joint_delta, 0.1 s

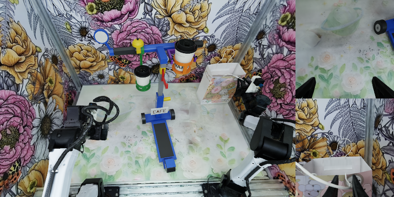R joints -27 104 55 64 -27 9, 485 -468 289, 97 1 25, 2 -100 -3, 23. L joints 2 54 66 -67 5 8, 234 296 236, 57 -8 -82, -14 -99 0, 94. Camera -109 72 860, 64 -2 -77, -3 -100 0

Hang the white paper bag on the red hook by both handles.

R506498549441508484494 L500500500500500500501
